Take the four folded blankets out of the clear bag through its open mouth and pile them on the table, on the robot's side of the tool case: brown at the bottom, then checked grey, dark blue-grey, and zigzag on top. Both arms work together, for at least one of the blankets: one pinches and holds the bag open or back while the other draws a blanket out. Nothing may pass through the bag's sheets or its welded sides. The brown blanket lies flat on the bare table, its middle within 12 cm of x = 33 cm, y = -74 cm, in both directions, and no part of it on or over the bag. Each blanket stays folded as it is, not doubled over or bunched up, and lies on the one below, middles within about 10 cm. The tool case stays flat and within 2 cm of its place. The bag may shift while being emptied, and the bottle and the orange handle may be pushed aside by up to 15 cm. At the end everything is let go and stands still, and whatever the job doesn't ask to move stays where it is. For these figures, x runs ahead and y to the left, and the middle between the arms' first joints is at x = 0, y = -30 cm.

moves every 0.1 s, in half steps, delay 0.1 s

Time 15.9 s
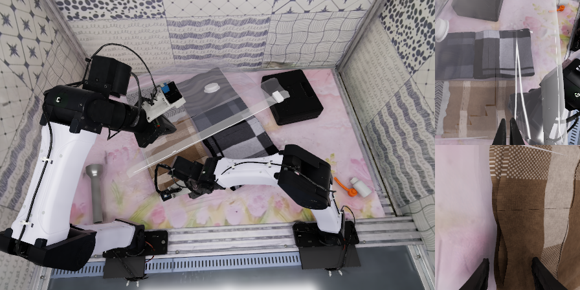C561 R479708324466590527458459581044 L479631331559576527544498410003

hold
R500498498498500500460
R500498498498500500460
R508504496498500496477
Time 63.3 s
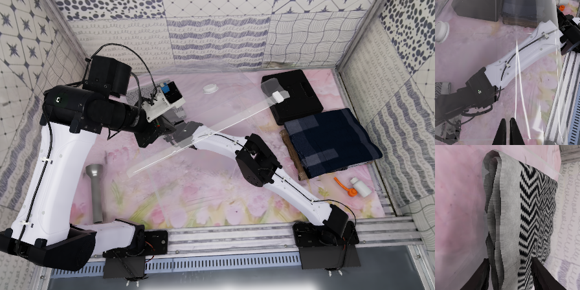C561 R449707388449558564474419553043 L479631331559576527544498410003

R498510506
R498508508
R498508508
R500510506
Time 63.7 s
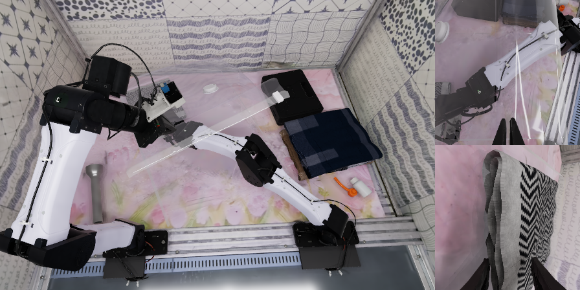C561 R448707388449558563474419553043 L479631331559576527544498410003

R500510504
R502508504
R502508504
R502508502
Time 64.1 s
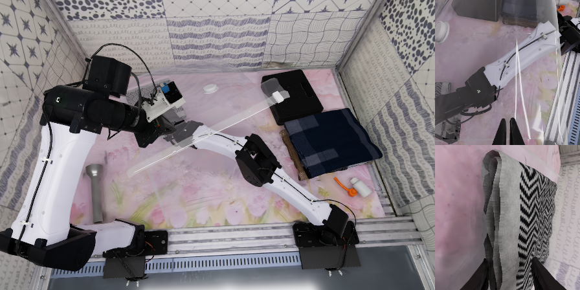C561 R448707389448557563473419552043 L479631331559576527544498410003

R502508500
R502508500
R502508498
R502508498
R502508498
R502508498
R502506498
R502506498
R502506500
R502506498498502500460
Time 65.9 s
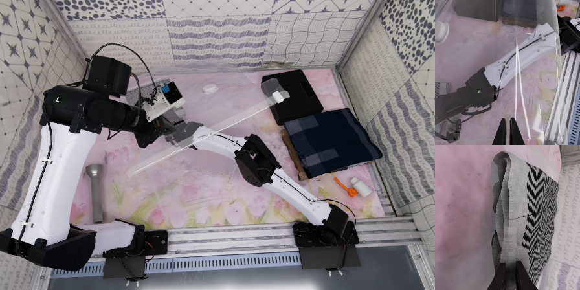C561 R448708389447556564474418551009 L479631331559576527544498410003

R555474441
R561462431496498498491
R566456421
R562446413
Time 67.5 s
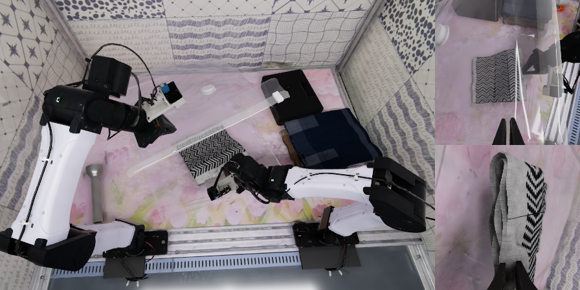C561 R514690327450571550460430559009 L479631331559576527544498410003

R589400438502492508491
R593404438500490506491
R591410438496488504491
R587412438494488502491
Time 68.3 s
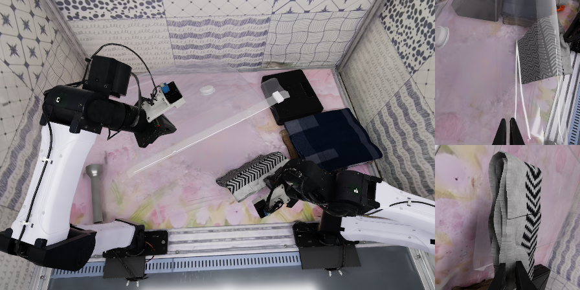C561 R544669310451577541453437562009 L479631331559576527544498410003

R521440477503490512491
R503448488505492516491
R490452496509494520491
R484450499511494523491
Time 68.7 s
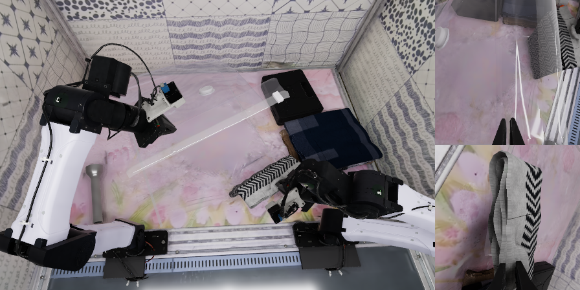C561 R549668307454580537449441563009 L479631331559576527544498410003

R480446503511496525491
R480446503511496525491
R480450505511496523491
R480458505509496518491
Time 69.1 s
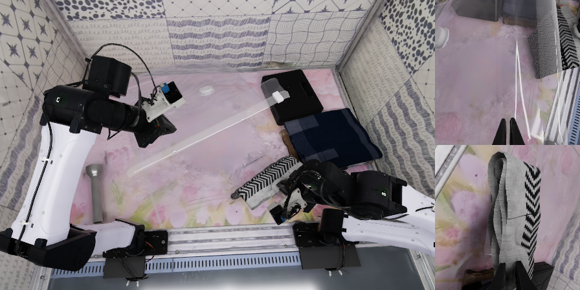C561 R549665306450577538451438561009 L479631331559576527544498410003

R482474507507498512491
R486486505504498508491
R492492504
R496496502
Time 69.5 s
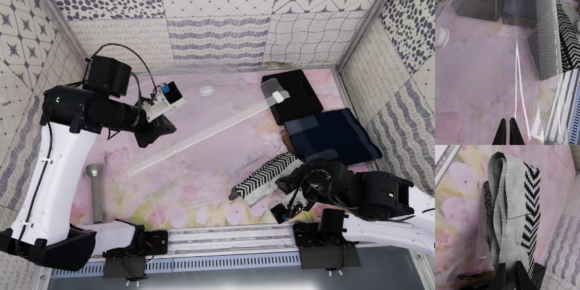C561 R547661307445573540454434559009 L479631331559576527544498410003

hold
hold
hold
hold
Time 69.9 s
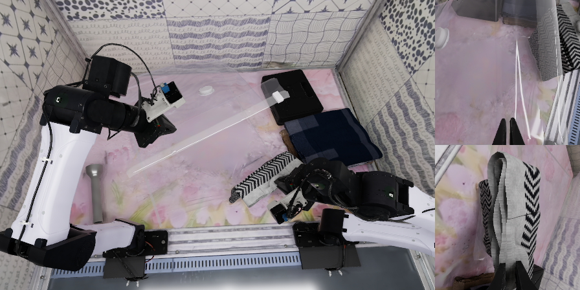C561 R546661307444573539454433559009 L479631331559576527544498410003

hold
hold
R521476515502508500491
R541452528504514500491
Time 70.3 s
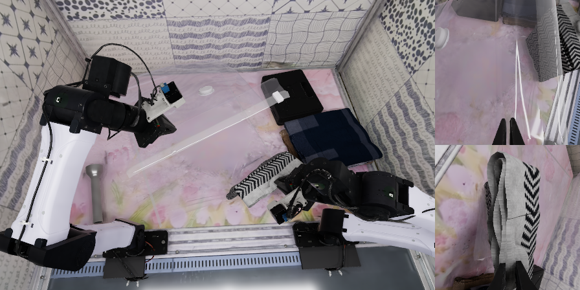C561 R546661307444573539455433559009 L479631331559576527544498410003

R562424543506520502491
R574414546506520500491
R582418540504520498491
R581426532502516494491
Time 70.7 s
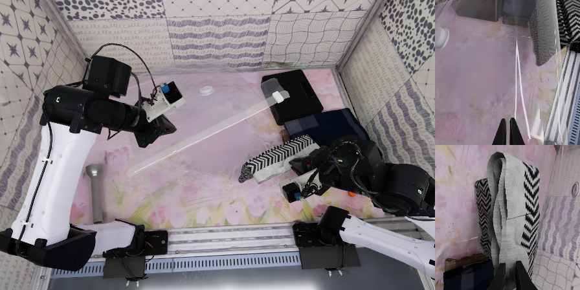C561 R558643318450566556472426562009 L479631331559576527544498410003

R577448520498514494491
R574464512496514496491
R576482500494522498491
R578486492494528500491
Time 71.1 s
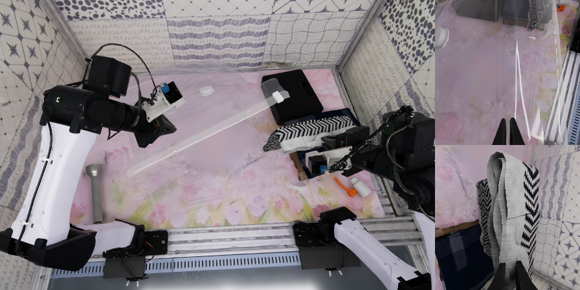C561 R576632326467564570487424563009 L479631331559576527544498410003

R582490492494540504491
R588492496496548506491
R582498502496550508491
R578502508498552510491
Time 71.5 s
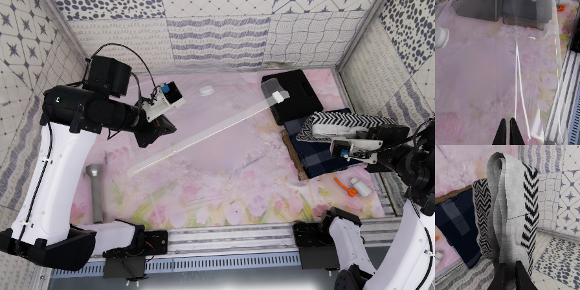C561 R596628326496562578508422562009 L479631331559576527544498410003

R573508528500554510491 L500504498
R582510544502564508491 L500508498
R596518577502578506491 L505530488
R613526600502594506491 L509548480502500502497
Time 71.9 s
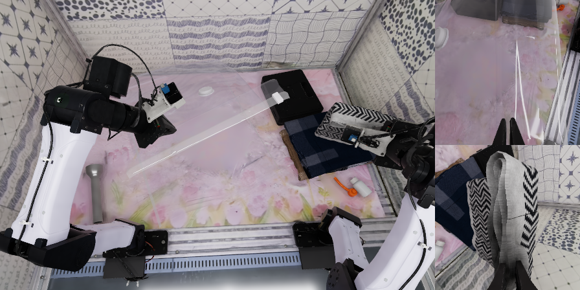C561 R604628330513562577523422559009 L479633331558577526544497410003

R624530622504604504491 L515570473502498504497
R628528630508612498491 L517578473504498504497
R620524628512610495491 L517586479506496504497
R606516619516602491491 L517588485506494502497
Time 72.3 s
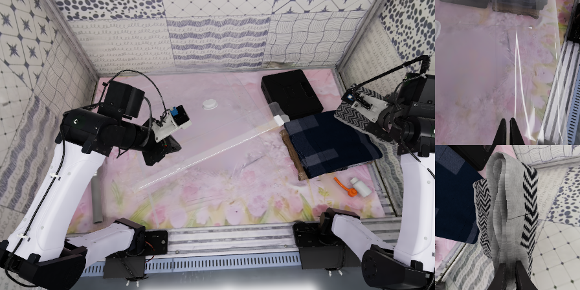C561 R619637353542568560547427550009 L481647323557580522541496409003

R589500598521590489491 L516586491508492502497
R574488582523578489491 L516584495508492502497
R550494548518558491491 L516586497508492502497
R531508522512542493491 L514588499508492502497
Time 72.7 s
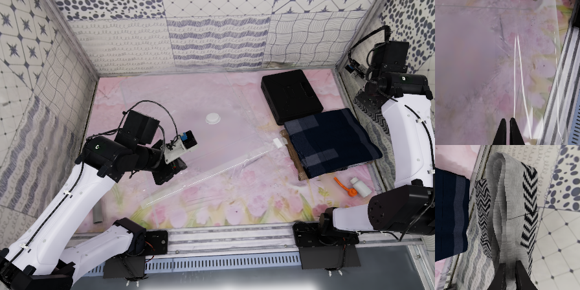C561 R629640370562565544559424527009 L484664317554581521541496409003

R498522492506526494491 L514586501506492502497
R475528481504518494491 L514582503508492502497
R451542474500512496491 L514578507508494502497
R440548463498512498491 L512578507508494502497
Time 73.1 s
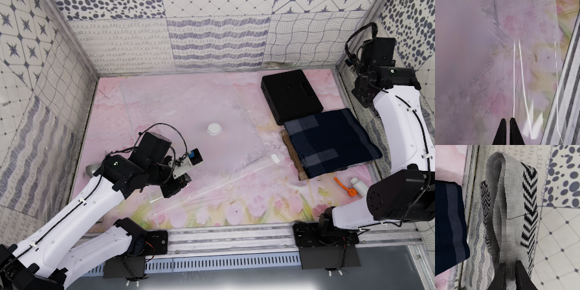C561 R625644371565564542561424522009 L485680314551584520542496409003

R428540454498512502491 L510572508508494500497
R421536446498514504491 L510568510508494500497
R431542443494516506491 L509556512508494500497
R447552441490516510491 L509548514506494500497
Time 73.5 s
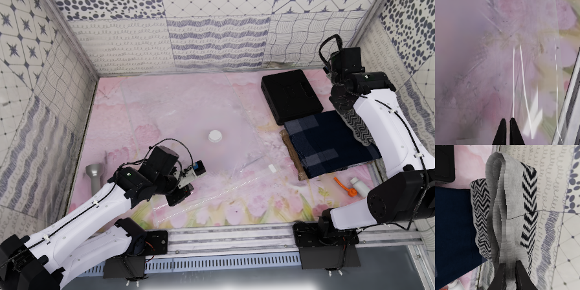C561 R609650370559567544566428522009 L485692312549585520542497409003

R467564442483516515491 L507540514506496500497
R474572449481514523491 L505536512506496500497
R472586451474510531491 L505532512506496500497
R466594452472506537491 L504528510506496500497
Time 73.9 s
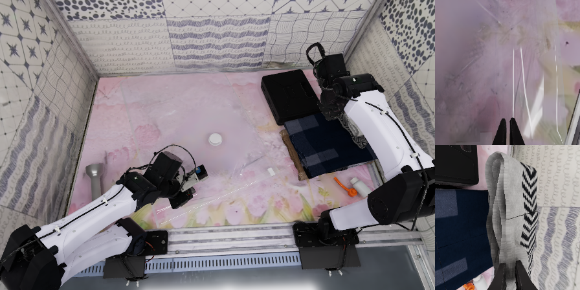C561 R603655366553574541575436519009 L486699312549585520542498409003

R464598452472504537491 L502524510504496500497
R462602454472504537491 L502520510504496500497
R460600456474504535491 L502514510
R458598462478504533491 L500510508
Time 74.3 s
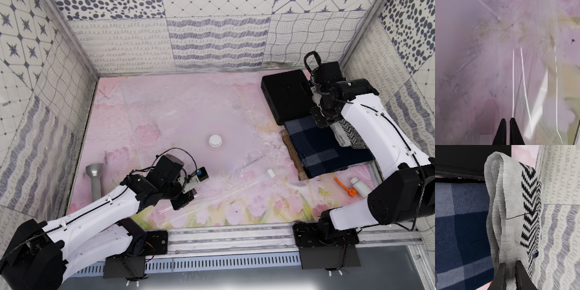C561 R597667363537586535585454524009 L487702312549585521542498409003

R460596464478504531491 L500506508
R460594464481504529491 L498506506
R466582466481504525491 L496506504
R472574467481506521491 L496506504
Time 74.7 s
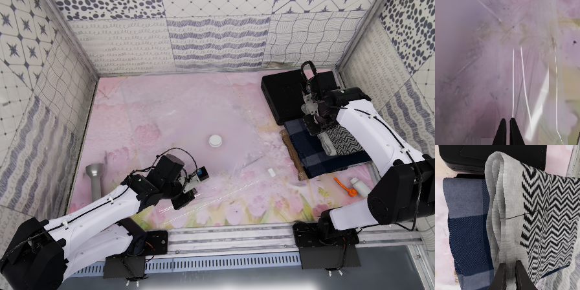C561 R591678361523592531591468526009 L487702313549584522543498410003

R483556469483504513491 L496506504
R491544470484504507491 L498504504
R497536470484504503491
R501534470484504501491
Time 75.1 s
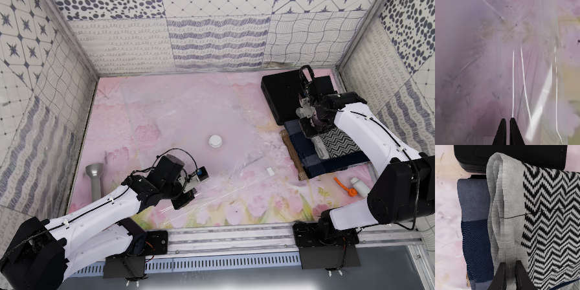C561 R588680361518593531593473526009 L486702313548584523544499410003

R502532468484504499491
R504534468482504499491
R503530470484504499491
R503522474486502497491
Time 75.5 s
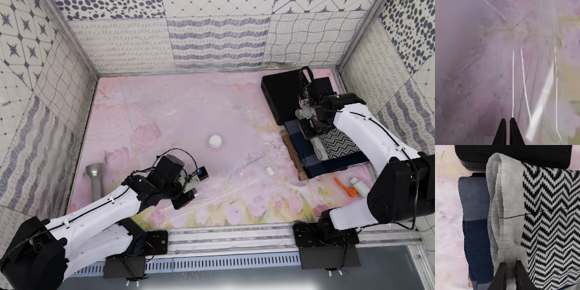C561 R588683360517594528593475526009 L486702314548584523544500410003

R505512478490502498491
R505506484492502498491
R502502490
R502502494
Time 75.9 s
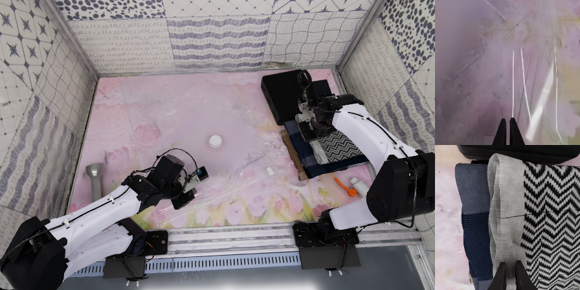C561 R589684358518595524594476526009 L486702314548584523544499410003

hold
hold
hold
R502498502
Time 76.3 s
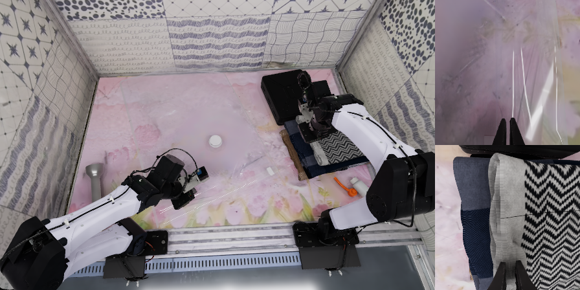C561 R589685357519595523594476526009 L486702314548585523544499410003

R502498502
R502498502
R502498502
R502498502
R500498502
R500498502
R494482502502498500535 L496484498500500500539
R488466499502500500535 L492468498500500500539
R482446499502500500526 L486448499500500500526
R474430501 L486430501
